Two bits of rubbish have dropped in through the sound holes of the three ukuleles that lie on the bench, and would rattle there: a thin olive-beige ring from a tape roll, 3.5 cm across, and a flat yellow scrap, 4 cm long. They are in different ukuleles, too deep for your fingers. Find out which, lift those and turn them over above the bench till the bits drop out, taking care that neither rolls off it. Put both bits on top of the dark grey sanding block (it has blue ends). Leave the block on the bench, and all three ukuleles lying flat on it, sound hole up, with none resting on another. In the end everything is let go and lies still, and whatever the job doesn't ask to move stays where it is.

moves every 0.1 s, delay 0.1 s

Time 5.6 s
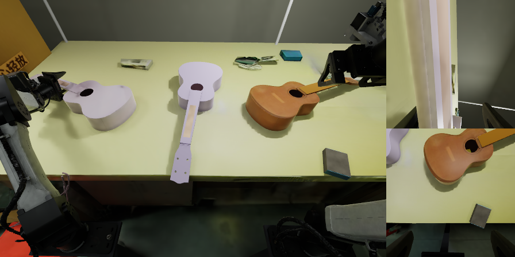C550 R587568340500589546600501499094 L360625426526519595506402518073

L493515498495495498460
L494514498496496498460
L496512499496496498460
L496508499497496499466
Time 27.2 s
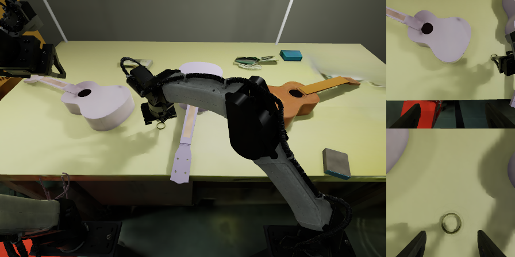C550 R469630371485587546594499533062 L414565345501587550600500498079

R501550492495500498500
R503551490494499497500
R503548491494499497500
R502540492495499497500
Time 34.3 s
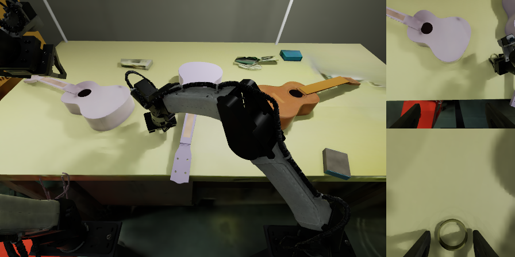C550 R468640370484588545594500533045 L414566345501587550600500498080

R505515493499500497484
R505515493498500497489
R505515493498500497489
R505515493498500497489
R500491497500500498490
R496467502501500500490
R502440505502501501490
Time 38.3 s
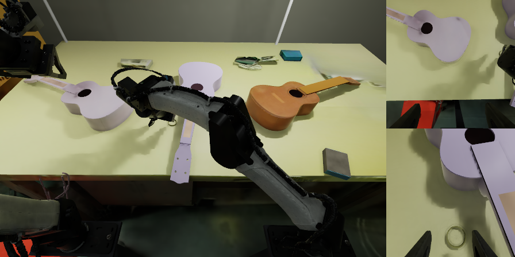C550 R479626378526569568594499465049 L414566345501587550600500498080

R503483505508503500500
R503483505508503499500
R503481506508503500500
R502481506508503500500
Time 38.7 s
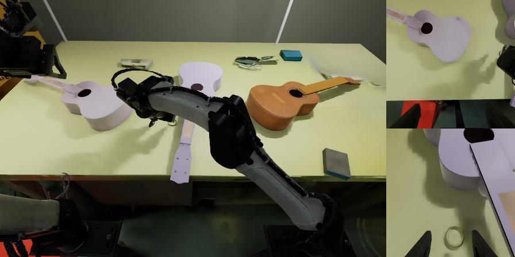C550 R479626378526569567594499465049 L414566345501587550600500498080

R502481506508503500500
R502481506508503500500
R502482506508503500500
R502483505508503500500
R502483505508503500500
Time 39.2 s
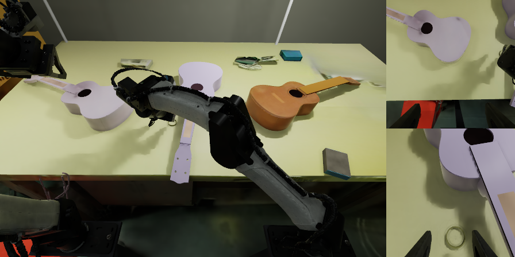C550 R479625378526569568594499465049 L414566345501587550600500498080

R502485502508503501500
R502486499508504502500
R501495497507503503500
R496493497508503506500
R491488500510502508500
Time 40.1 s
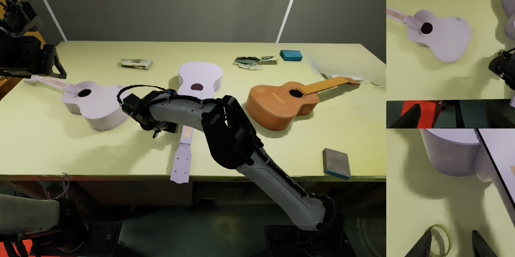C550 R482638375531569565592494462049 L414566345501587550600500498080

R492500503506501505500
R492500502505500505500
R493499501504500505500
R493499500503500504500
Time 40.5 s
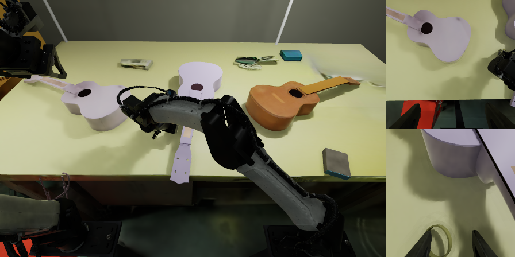C550 R482638376531567567592496461049 L414566345501587550600500498080

R493499500502500504500
R494499500502500504500
R494499500502500504500
R493499500502500504500
R493499500502500504500
R493499500502500504500
R494499500502500504500
R494499500502500504500
R494499500502499503500
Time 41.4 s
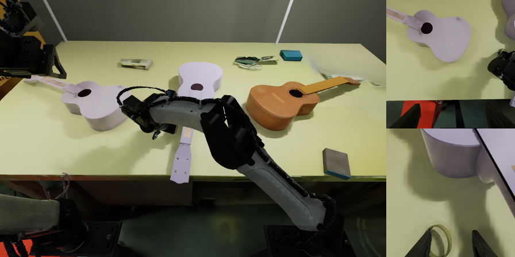C550 R482638376531567568592497461049 L414566345501587550600500498080

R495499500501499503500
R495499499501499503500
R495499499
R495499499
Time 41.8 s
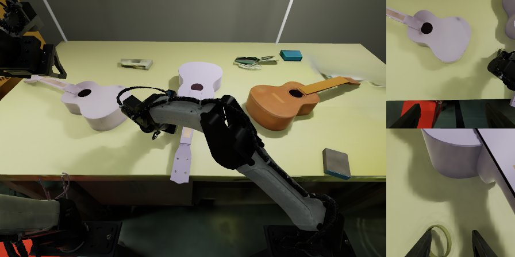C550 R482638376530566568592498461049 L414566345501587550600500498080

R495499499
R495499499
R495499499
R495499499
R496499499
R496499498
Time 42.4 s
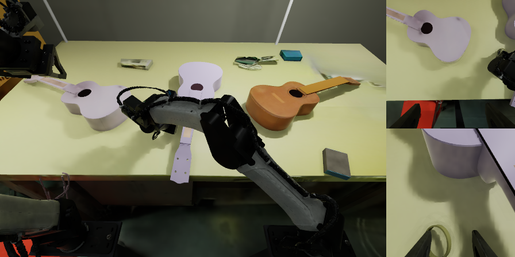C550 R481638376530566569592499461049 L414566345501587550600500498080

R496499498
R493481501501499503500
R489464504502499505500
R487458504501497504512
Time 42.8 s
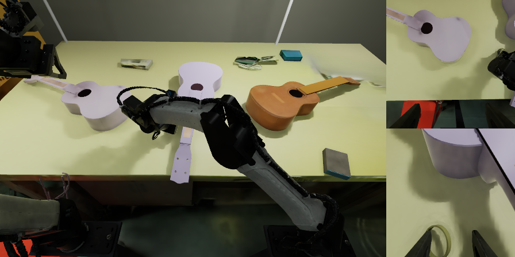C550 R481638377529567569592500461049 L414566345501587550600500498080

R490455505501496501512
R499472502500496495507
R505488499498496492500
R507497498498497491500
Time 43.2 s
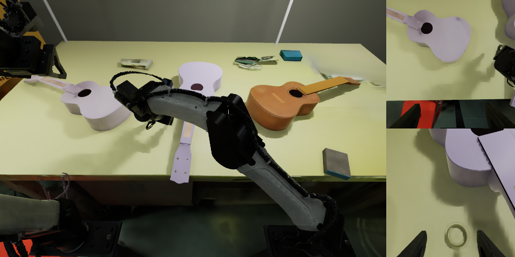C550 R476628378522568570593507465061 L414566345501587550600500498080

R506498499499498493500
R506496501501499494500
R505496501501500495500
R506495501502500495500
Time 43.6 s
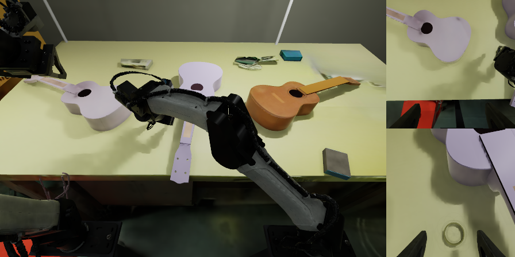C550 R476628378522569569594504466061 L414566345501587550600500498080

R505495502502501495500
R505495502502501495500
R505495502502501496500
R506494501502501496500
R505492502502501496500
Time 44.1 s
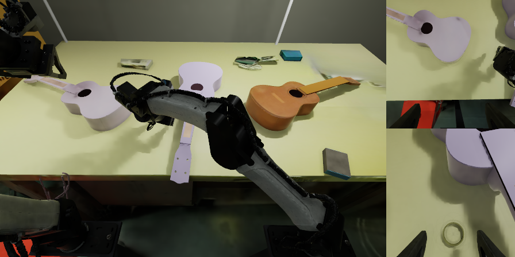C550 R476629378522569568594503467061 L414566345501587550600500498080

R505492502502501496500
R505492502503501496500
R505492502503501497500
R505492502503501497500
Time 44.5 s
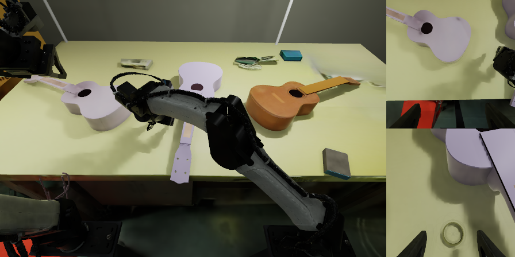C550 R476629377522570568594502467061 L414566345501587550600500498080

R505492502503501497500
R504501500502498494500
R502509499501495492500
R501514498502495493500
R496509501504497497500
R494503503506498500500
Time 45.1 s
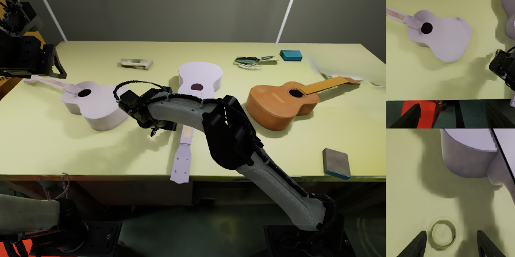C550 R479637375526571566595493470061 L414566345501587550600500498080

R492498506507499502500
R495500505506499501500
R497501503504499501500
R499502502
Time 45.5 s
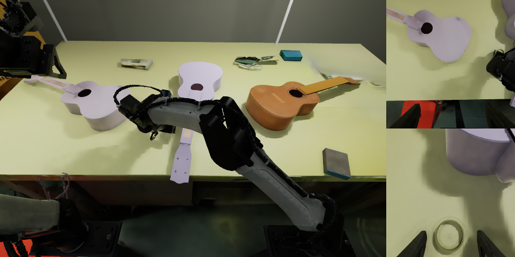C550 R477639376525568569595496470061 L414566345501587550600500498080

R500502500
R501502499
R501502498
R502502498498498498500
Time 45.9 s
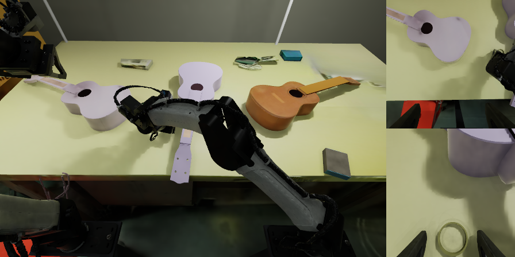C550 R477639377524566571595498470061 L414566345501587550600500498080

R502502497498498498500
R502502497498498498500
R502502497498498497500
R502502497498498497500
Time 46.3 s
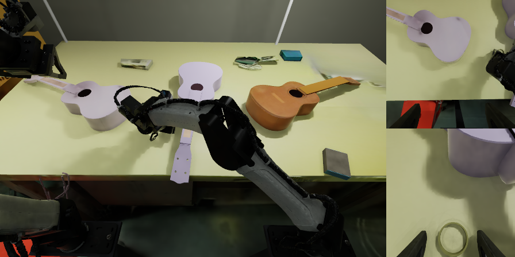C550 R476639377523566571595499470061 L414566345501587550600500498080

R502502497498498497500
R502502498498498497500
R502502497498498497500
R502502497498498497500
R502502497498498497500
R502502497498498497500
R502502497498498497461
R502502497498499498461
R503501497498499498480
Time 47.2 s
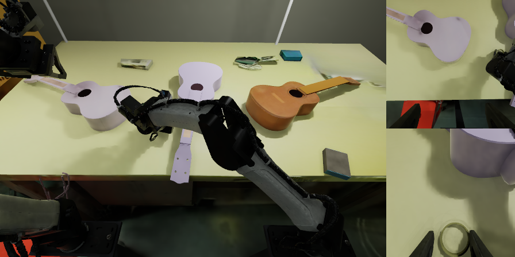C550 R476639377523566572596499471038 L414566345501587550600500498080

R504501497498500498489
R504501497498500498489
R504501497498500498489
R504501497498500498490
R504501497498500498490
R504501497498500498490
R504501497498500498490
R504501497498500498490
R504501497498500498490
R504501497498500498490
R504501497
R504501497
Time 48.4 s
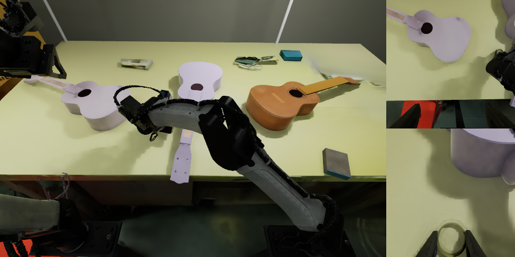C550 R476639377523566572596498471033 L414566345501587550600500498080

R503501498
R502501499
hold
hold
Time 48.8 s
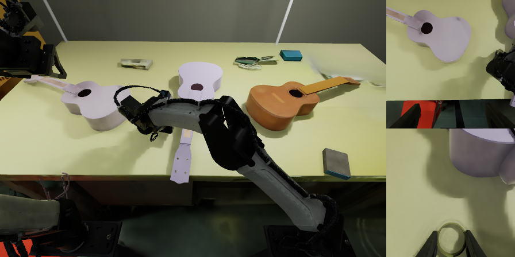C550 R476639377523566571596497472033 L414566345501587550600500498080

R501501499
R501501499
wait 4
R500470501503500501490
R498440503506500503490
R501417502504497504490
R499395505505494508490
R504382509505490511490
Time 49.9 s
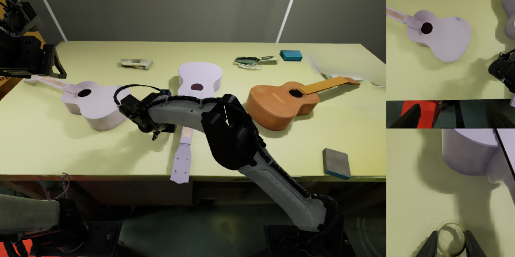C550 R480635373527570566596487475033 L414566345501587550600500498080

R512380513505487511490
R531395523504488510490
R548417532503490508490
R560441538502493506490
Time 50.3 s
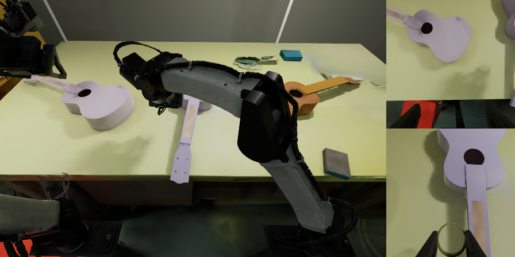C550 R487606374514574565599492487033 L414566345501587550600500498080

R562451541503495507490
R561456538506496508490
R559454537509496510490
R559453535513497511490
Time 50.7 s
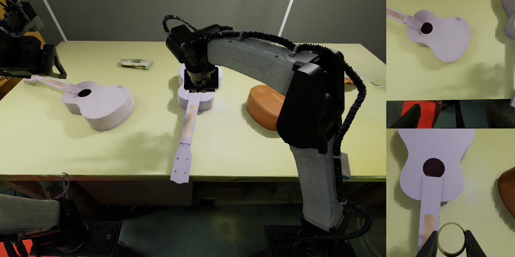C550 R514602380516582554599487491033 L414566345501587550600500498080

R559452537516498512490
R561456534518499511490
R562459533520499511490
R564462528521500509490
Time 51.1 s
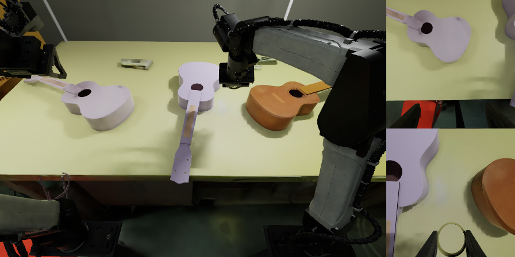C550 R539600382514586549599490490033 L414566345501587550600500498080

R564463526522500508490
R564464521523500507490
R565465518524500506490
R566468512525501504490
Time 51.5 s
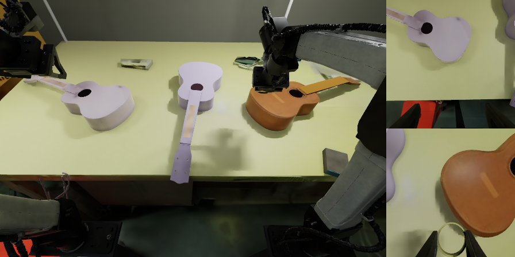C550 R564603378511588546599495485033 L414566345501587550600500498080

R565469509526501502490
R563472504527501500490
R563473502528501499490
R561475497528501497490
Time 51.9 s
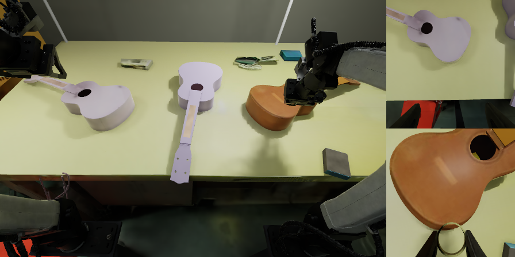C550 R587609367510588546598500479033 L414566345501587550600500498080

R561476494528502495490
R557478489528502492490
R556480486528502490490
R552483481528502488490
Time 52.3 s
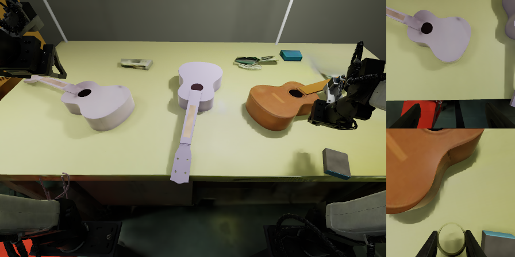C550 R604616351510586549596505472033 L414566345501587550600500498080

R550485479528502486490
R543484482527502484490
R538482486525501482490
R533475498524499480490
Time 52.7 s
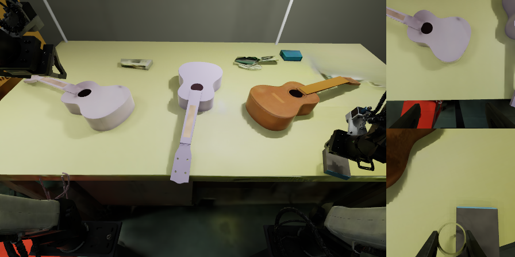C550 R613626333513583554593508464033 L414566345501587550600500498080

R531471505522499480490
R527470516519498482490
R525472522516498484490
R524470524514498485490
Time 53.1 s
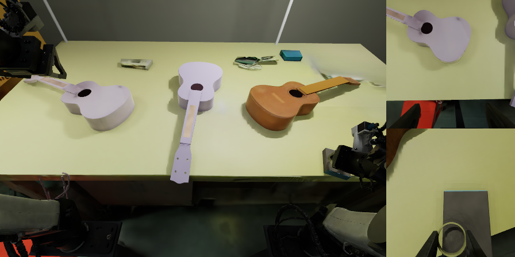C550 R614630326516579559593508464033 L414566345501587550600500498080

R525469523514499485490
R524470522513499486490
R524470522513500486490
R525470522513500486490
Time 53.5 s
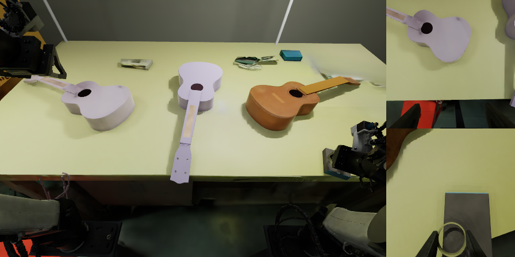C550 R614629327516579560594508465033 L414566345501587550600500498080

R525471522513500486490
R525470522513501486490
R525470522513501486490
R525470522513501486490
R526470521513501486490
R526470521513501486490
R525470521513501486490
R525470522513501486490
R500500500500500500490
hold
R502499501
R509491508504500495490
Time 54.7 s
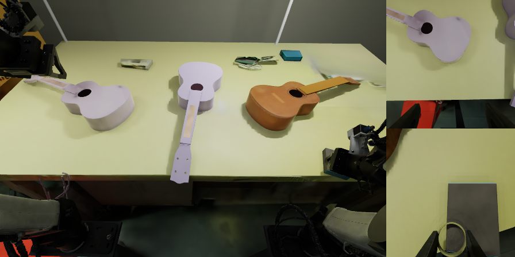C550 R611633324511583555593511465033 L414566345501587550600500498080

R514486512507500493490
R514486512507500493490
R519475518510501489490
R523463523514501485490
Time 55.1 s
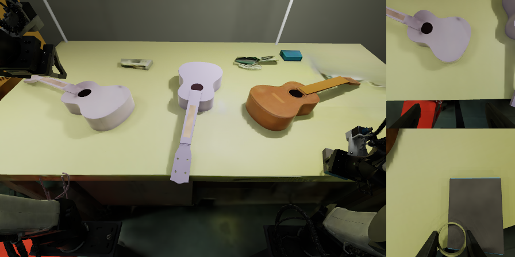C550 R611633324511583555593511466033 L414566345501587550600500498080

R531455530518502481490
R538448537522503477490
R545455540521504477490
R551462541521505477490
R550468538518505479490
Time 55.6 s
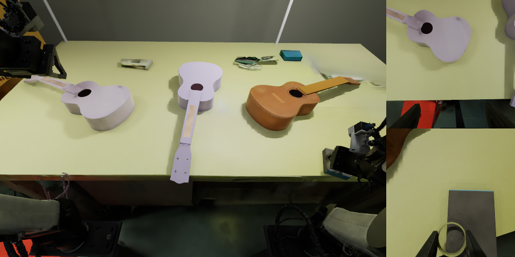C550 R613630327515579560594507467033 L414566345501587550600500498080

R548470535517505480490
R543465530517505481490
R538463526516505482490
R534462524515504483490
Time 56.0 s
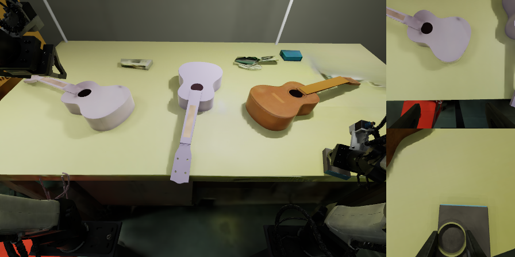C550 R618632331518576562594505467033 L414566345501587550600500498080

R532464522514504484490
R531465521514504484490
R530466521513504485490
R530466520513504485490
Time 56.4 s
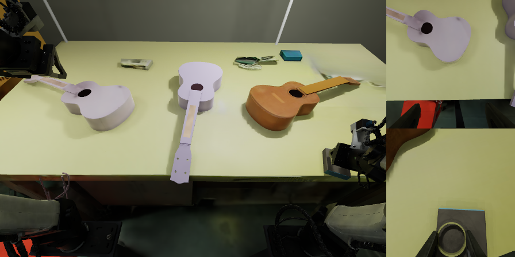C550 R618631332519575563594504467033 L414566345501587550600500498080

R529467520513504485490
R529467519513504485490
R529467519513504485490
R529467519512504486490
